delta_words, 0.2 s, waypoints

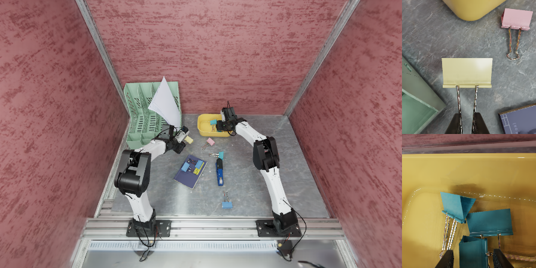R 137 844 719, -30 77 57, 95 24 18, 41. L -99 820 549, 43 77 48, 76 -1 -65, 15. Camera 886, 1 79 61, 100 -1 0

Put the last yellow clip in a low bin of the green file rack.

R up 40 tipaway 3 ccw 1 tipleft 1 L down 2 cw 1 close 15
